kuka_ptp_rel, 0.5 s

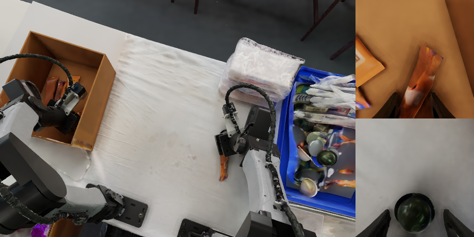R joints 1 96 47 -26 -10 -33, 312 -118 15, 24 19 -95, 58 -82 -1, 73. L joints 55 101 55 -38 15 70, 212 379 21, 26 -7 -96, -28 -96 0, 45. Camera 150 3 775, 21 7 -97, 33 -95 0

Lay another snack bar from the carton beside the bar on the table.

R: PTP_REL {A1 0.06, A2 0.20, A3 -0.10, A4 0.18, A5 0.01, A6 0.20}
R: GRIP(73.3)
L: PTP_REL {A1 0.05, A2 0.22, A3 0.23, A4 -0.31, A5 0.22, A6 0.16}
L: GRIP(27.7)
